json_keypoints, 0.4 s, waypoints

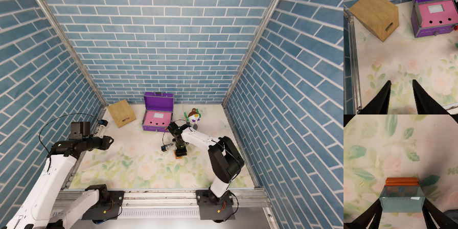R 254 -113 50, -1 4 -100, 98 19 0, 73. L 260 295 196, 56 -12 -82, -21 -98 0, 43. Camera -54 -58 801, 64 -1 -77, -1 -100 1
{"right": {"points": [255.0, -118.4, 169.9, 207.9, -122.4, 50.1, 299.3, -104.2, 49.8]}, "left": {"points": [192.6, 309.5, 294.5, 253.2, 264.0, 196.3, 266.7, 325.5, 196.3]}}

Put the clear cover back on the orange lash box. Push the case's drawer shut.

{"right": {"points": [260.3, -120.0, 166.1, 205.2, -126.9, 46.3, 313.1, -105.7, 46.0]}, "left": {"points": [192.6, 309.5, 294.5, 253.1, 263.4, 196.4, 266.8, 325.9, 196.3]}}
